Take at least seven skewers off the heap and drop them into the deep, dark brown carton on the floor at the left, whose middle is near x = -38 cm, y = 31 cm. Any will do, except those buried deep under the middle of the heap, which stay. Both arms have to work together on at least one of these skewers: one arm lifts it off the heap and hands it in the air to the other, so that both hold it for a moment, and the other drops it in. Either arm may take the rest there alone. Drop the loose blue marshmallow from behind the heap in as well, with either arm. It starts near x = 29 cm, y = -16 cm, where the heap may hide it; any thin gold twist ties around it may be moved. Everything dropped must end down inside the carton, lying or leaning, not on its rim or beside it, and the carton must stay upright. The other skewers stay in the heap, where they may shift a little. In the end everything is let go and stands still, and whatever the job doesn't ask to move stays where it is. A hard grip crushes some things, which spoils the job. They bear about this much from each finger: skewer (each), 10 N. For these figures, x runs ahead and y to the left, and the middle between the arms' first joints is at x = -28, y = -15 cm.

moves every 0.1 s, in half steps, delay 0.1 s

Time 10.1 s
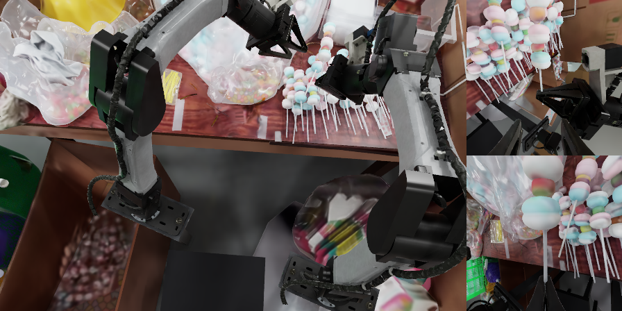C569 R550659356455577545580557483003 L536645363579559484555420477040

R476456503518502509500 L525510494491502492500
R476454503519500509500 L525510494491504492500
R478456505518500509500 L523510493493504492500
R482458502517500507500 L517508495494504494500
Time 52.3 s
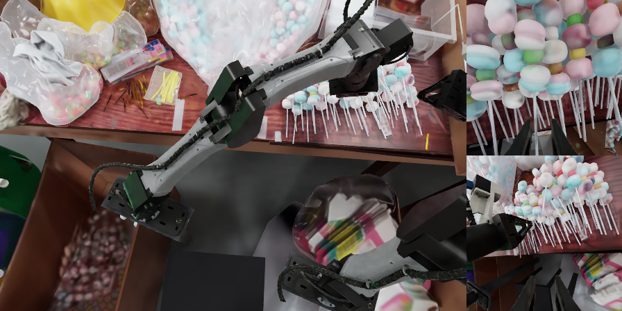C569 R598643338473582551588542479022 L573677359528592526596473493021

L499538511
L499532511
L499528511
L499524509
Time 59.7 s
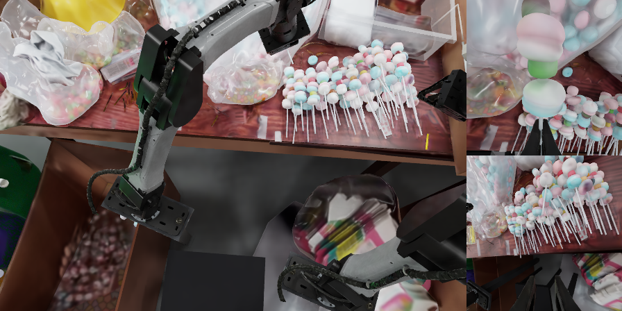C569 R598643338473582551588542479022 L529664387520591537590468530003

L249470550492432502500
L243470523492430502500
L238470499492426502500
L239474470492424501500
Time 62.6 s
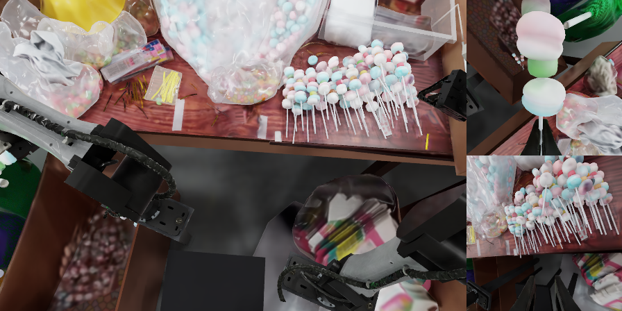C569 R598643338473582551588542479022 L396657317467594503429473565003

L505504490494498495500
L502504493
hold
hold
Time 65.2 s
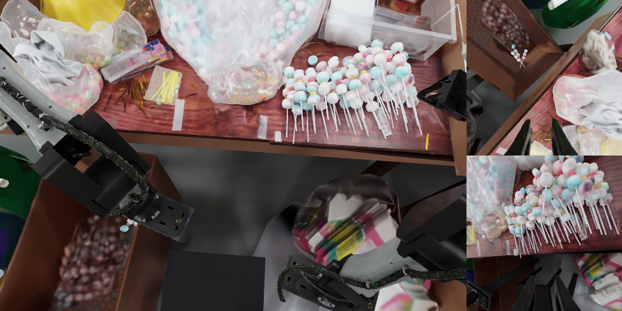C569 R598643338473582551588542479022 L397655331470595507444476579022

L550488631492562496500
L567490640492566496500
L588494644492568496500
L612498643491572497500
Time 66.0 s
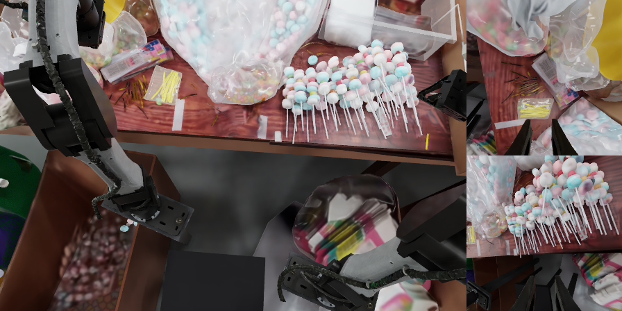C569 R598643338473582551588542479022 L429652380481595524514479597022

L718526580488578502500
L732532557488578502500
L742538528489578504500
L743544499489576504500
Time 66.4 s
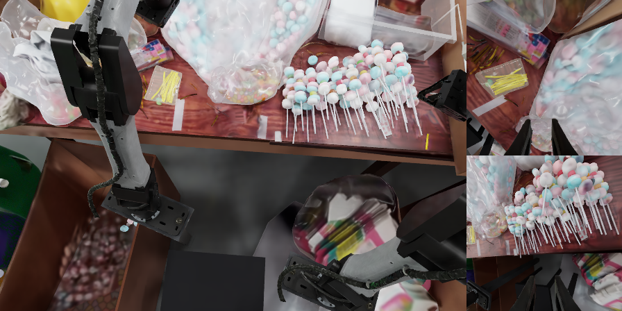C569 R598643338473582551588542479022 L467656394492596528555481582022

L741546472489574506500
L734548451489572506500
L721552430489570506500
L704554410490566507500
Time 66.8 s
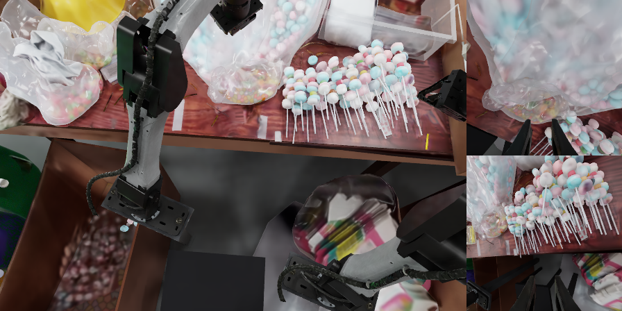C569 R598643338473582551588542479022 L508662391502596527583484553022

L683556396490562507500
L662554388490556507500
L640552386492552507500
L617548392492546507500
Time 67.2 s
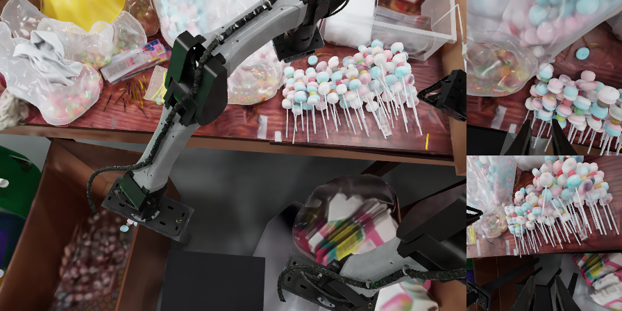C569 R598643338473582551588542479022 L540668374508597525596486522022

L594546401492540509500
L574540416494532506500
L550536432494524506500
L525530454494516506500
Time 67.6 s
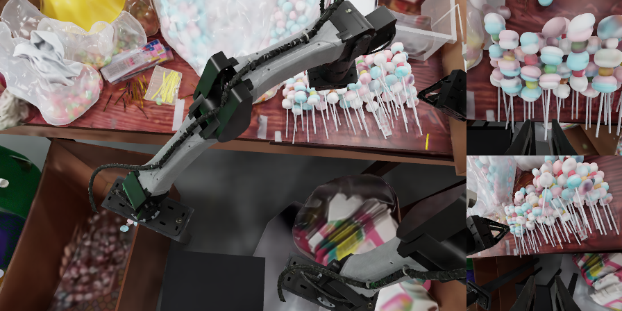C569 R598643338473582551588542479022 L557673358512597522599487502022

L511524475494510506500
L501524491494506506500
L499522496494504506500
L496520495494504506500
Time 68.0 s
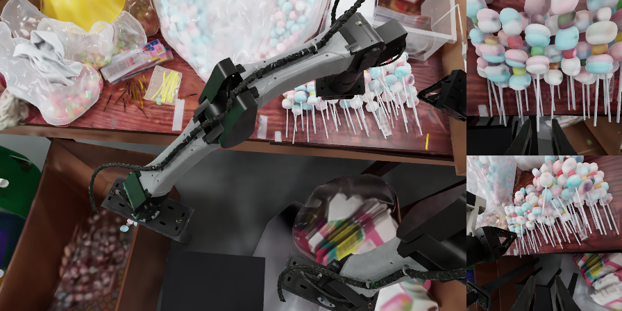C569 R598643338473582551588542479022 L560674354513597522599487498022

L496520495494504506500
L496520495494504506500
L496518495494504506500
L497512497495502504500
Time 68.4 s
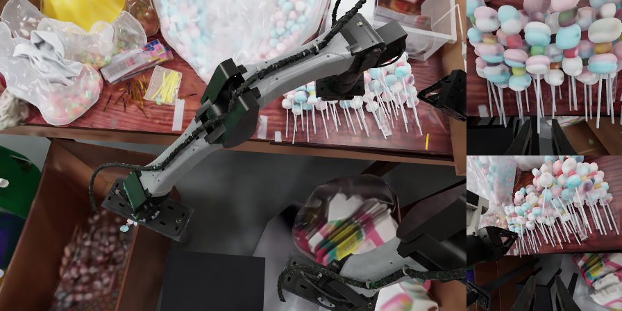C569 R598643338473582551588542479022 L560675354511597520599489497022

L497504497
hold
L499496503
L499496503
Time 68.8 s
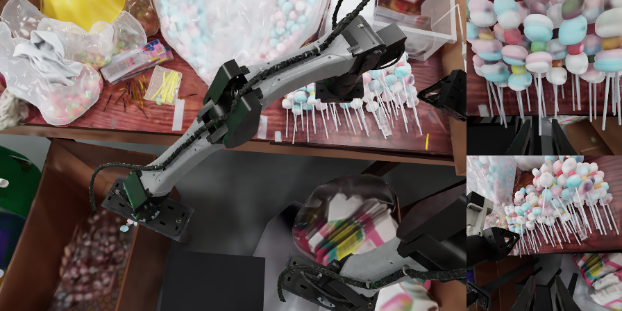C569 R598643338473582551588542479022 L560677353510598518599490496022

L499496503
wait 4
L501510504
L501524508
L501534510
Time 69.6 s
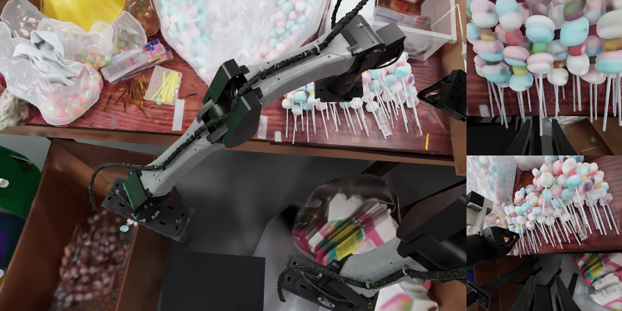C569 R598643338473582551588542479022 L560677353510598518600491496022

L504534511
L510522512505502494500
L511516509505502494500
L511506507503502495500
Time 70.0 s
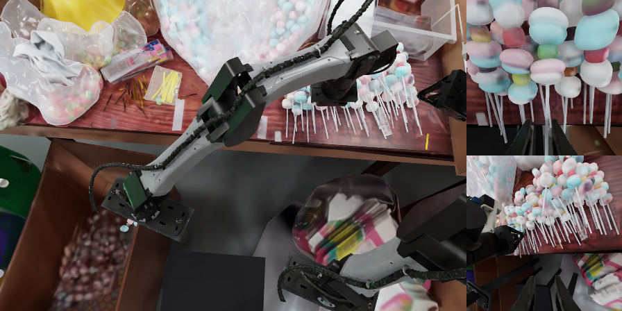C569 R598643338473582551588542479022 L559684354507598517600493497022

L511500507504500492500
L509504508503500495500
L506510506
L506508506
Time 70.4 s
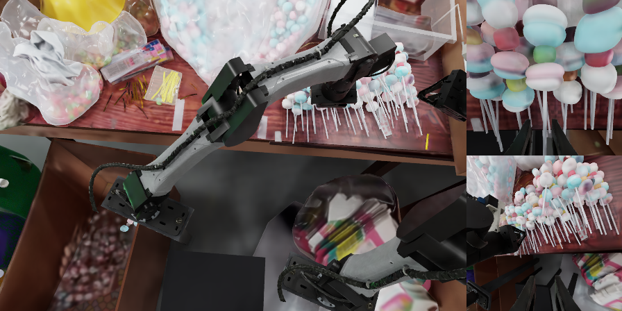C569 R598643338473582551588542478022 L560686355508598517600492496022

L504512505
L503508503
L501508502
L503504501
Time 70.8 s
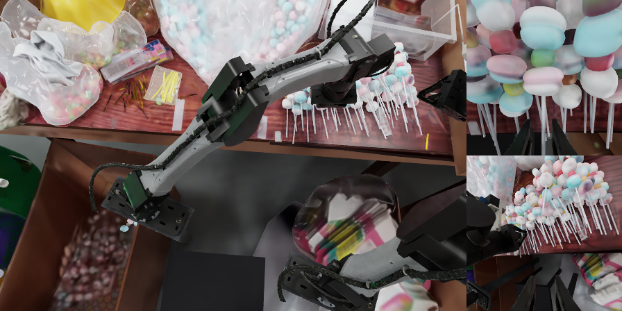C569 R598643338473582551588542478022 L560687355509598518600492496022

L501504502
L501504502
hold
L503496501
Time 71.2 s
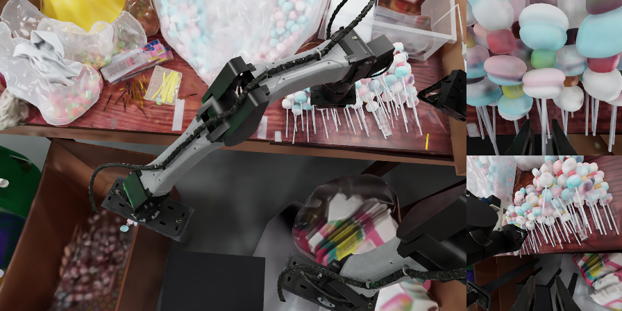C569 R598643338473582551588542478022 L560688355509598518600492496022

L503496501
hold
hold
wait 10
L500498500502500499484
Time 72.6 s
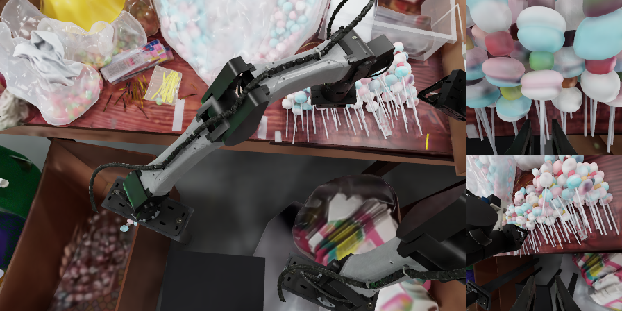C569 R598643338473582551588542478022 L560688355509598518600491496022

L500498500502500499484
L500498500502500499493
hold
hold
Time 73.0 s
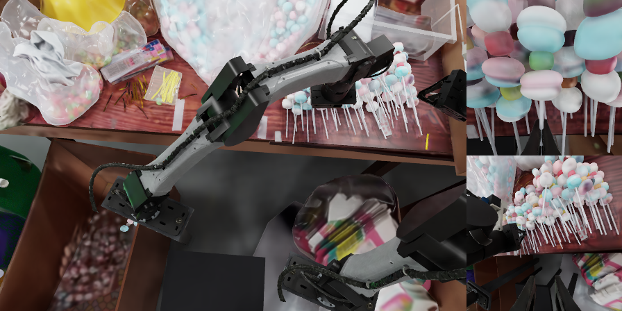C569 R598643338473582551588542478022 L560688355510598518600491496003

hold
hold
hold
hold
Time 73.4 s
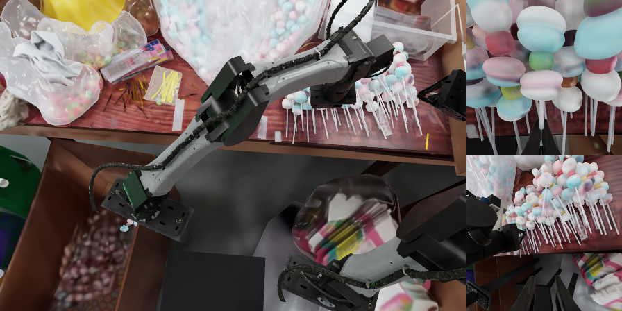C569 R598643338473582551588542478022 L560687355510598518600491496002

hold
L500488500
L500480500
L495458497501500497500
L492436496
L480426490504500492500
L472424484507500487500
L474448485504500492500
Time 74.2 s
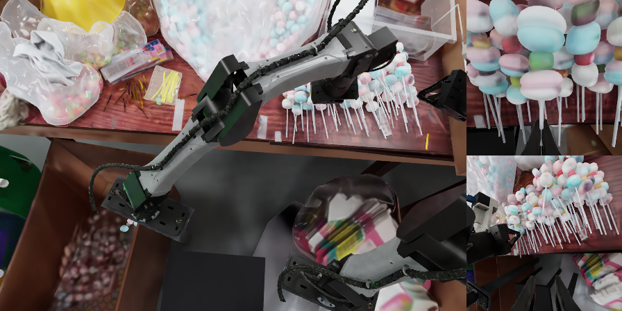C569 R598643338473582551588542478022 L558680355512597520599488496002

L490474495503500495500
L510502505
L508520504
L507518502
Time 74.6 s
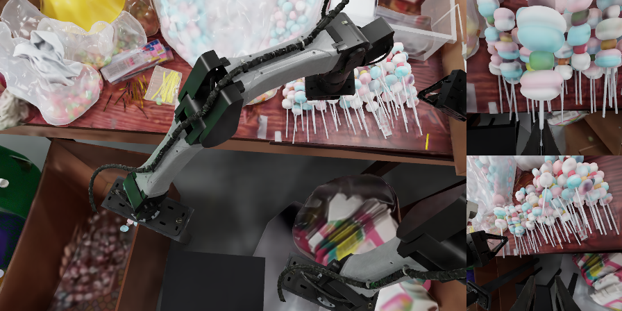C569 R598643338473582551588542478022 L555672353516596521599485496002

L507520502
L505518503
L505518503
L504516501
L504510501
hold
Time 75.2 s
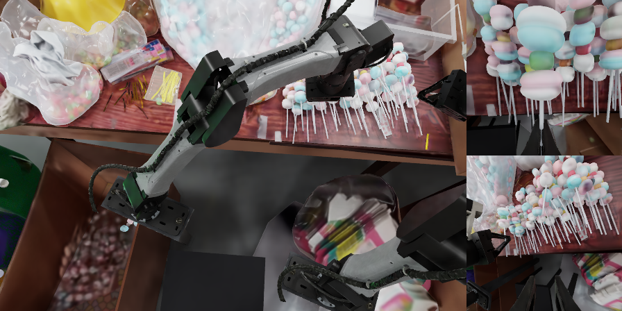C569 R598643338473582551588542478022 L556675353514597521599486496002

L503494501
L501496502
hold
hold
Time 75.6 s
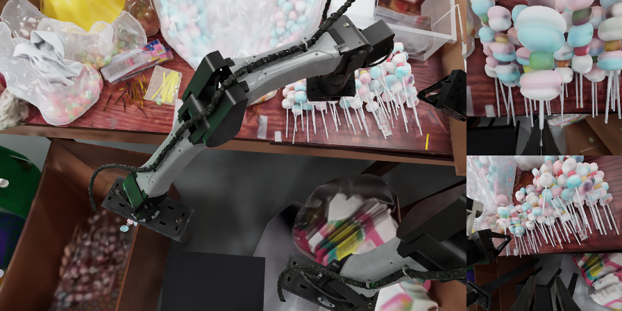C569 R598643338473582551588542478022 L556674353515597521599486496002

hold
L494498502
L484496516500494500500
L465490534500488500500
L439484559499478498500
L409476583499468498500
L383462596501460497500
L364442600504454492500
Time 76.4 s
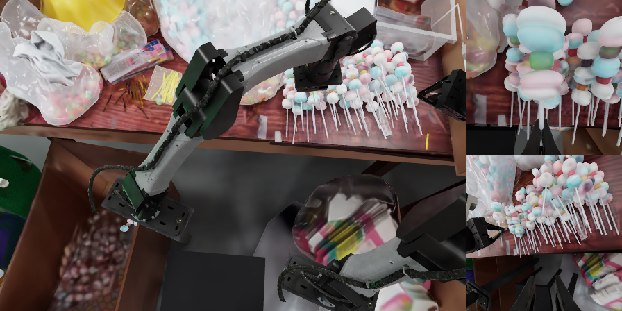C569 R598643338473582551588542478022 L547676363510597521599488507002

L344434598506450492500
L323434592504446492500
L305440585505440494500
L286446568503436495500
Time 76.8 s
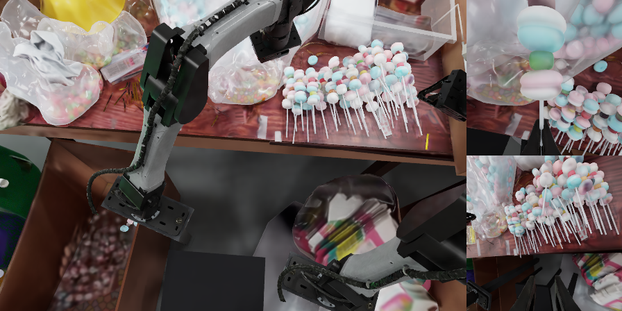C569 R598643338473582551588542478022 L522669381506597525593485534002

L271450545503432497500
L262450523503430497500
L258452499505428496500
L257456474505426496500
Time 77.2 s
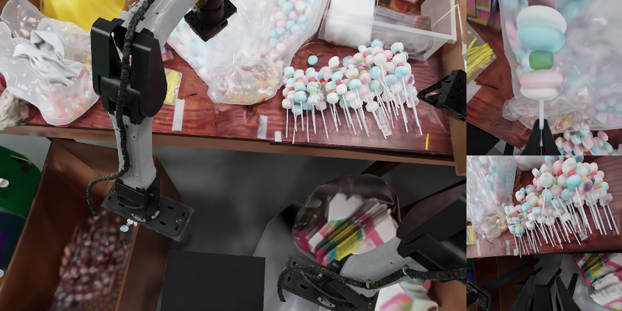C569 R598643338473582551588542478022 L484663391498596527573484566002

L263462447503424497500
L275466425504422499500
L292472400504422499500
L310478378504424499500
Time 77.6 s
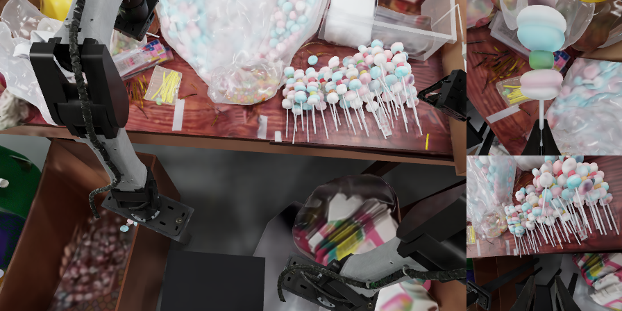C569 R598643338473582551588542478022 L444658386487596526537481591002

L333484362504424499500
L354488351502426499500
L380494345501428497500
L402498342501430497500
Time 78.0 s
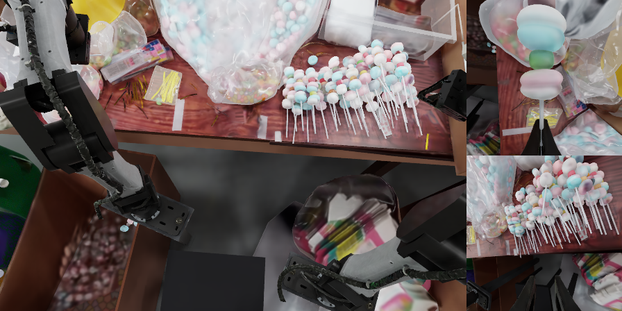C569 R598643338473582551588542478022 L414655365477595520496478598002

L425504343501432497500
L448506349501436497500
L467510357501442497500
L482512369501446497500
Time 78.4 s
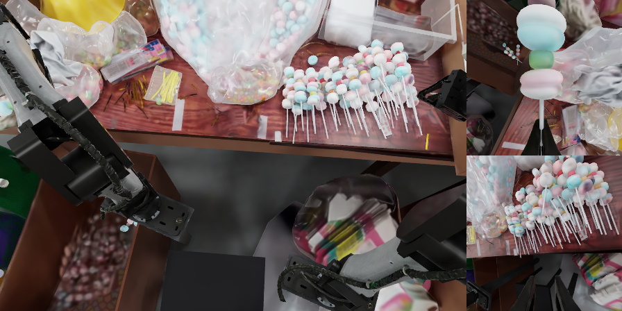C569 R598643338473582551588542478022 L399655342471595512460477589002

L492512383501450497500
L502514399499456498500
L508514413499462498500
L515514428499470498500
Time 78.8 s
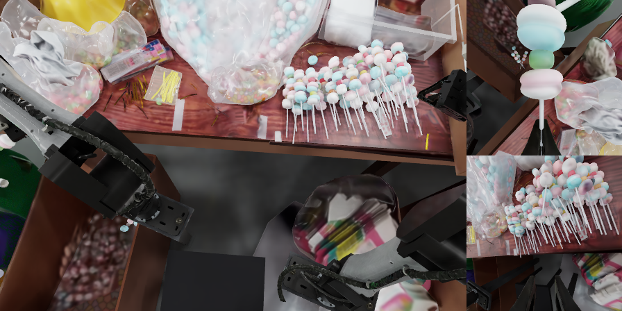C569 R598643338473582551588542478022 L395656324469595505437476574002

L515512443499476498500
L515508462499484498500
L514506477499490498500
L514506485
